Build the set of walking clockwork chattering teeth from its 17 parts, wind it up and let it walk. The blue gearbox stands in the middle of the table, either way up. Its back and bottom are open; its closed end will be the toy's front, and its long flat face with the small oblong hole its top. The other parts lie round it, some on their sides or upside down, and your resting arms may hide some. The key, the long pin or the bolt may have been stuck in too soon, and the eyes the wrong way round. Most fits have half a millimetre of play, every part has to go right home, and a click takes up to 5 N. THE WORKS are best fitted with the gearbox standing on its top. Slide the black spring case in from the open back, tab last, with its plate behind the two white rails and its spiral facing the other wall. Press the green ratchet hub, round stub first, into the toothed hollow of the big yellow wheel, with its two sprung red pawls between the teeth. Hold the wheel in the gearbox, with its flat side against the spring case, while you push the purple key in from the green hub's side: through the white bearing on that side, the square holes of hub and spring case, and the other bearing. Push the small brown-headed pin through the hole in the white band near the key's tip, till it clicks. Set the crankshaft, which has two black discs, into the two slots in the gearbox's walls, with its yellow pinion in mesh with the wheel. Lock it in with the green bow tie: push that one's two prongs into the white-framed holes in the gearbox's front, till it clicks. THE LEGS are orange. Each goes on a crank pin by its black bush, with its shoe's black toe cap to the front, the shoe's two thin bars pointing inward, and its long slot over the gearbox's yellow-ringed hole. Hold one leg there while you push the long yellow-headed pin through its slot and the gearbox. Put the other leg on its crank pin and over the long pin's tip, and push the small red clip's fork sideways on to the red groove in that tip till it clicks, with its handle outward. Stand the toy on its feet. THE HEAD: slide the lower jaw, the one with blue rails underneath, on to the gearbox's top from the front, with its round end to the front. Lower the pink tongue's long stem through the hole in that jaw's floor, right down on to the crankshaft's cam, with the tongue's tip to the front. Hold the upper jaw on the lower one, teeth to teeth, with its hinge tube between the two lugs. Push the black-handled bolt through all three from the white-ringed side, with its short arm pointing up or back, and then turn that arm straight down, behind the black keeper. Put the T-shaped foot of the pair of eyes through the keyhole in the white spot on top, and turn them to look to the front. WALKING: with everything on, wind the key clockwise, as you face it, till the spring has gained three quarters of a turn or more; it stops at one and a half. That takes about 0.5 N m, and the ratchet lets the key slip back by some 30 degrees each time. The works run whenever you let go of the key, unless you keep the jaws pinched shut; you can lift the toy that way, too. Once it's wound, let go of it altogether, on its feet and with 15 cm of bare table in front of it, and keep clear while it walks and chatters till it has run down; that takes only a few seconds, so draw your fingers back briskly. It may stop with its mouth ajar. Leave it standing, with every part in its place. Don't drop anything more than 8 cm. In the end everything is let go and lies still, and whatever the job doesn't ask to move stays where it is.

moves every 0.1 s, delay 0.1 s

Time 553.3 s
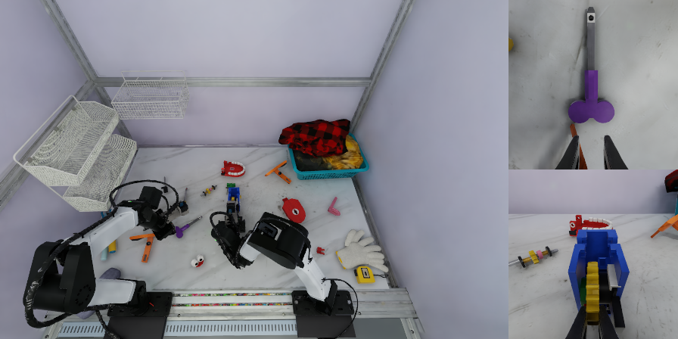C552 R479713361496526596600500504011 L421714337520597515564499423030

L500500501501500500540
L500499502501500500524
L500499502501500500515
hold
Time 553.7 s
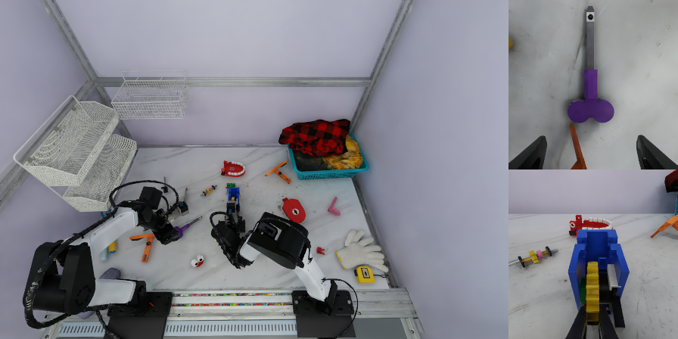C552 R479713361496526596600500504011 L421714337520597515564499423082

hold
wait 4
L503508502498500501500
L505514504497501503500
L505515504496500503500
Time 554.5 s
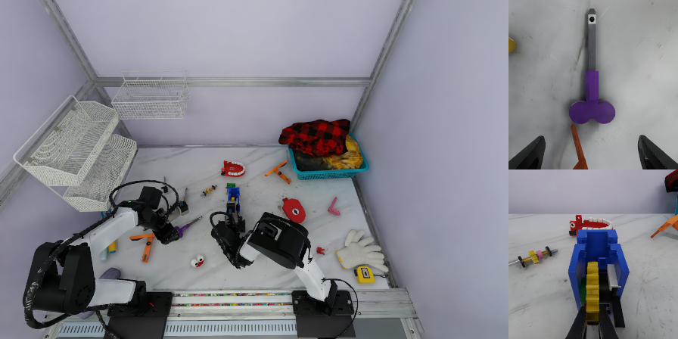C552 R479713361496526596600500504011 L421714338520597516564500423083

L503517503496500504500
L500515504498498503500
L499515504499498503500
L499515503499498503500
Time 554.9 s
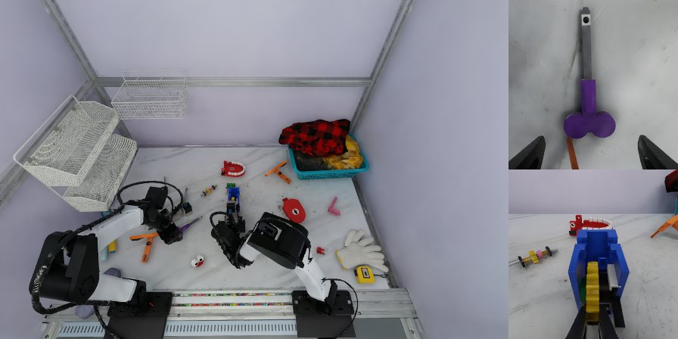C552 R479713361496526596600500504011 L423718339519597514562499422083

L499515501498498503500
L499515500498498502500
L499516500498498502500
L499514499498498502500
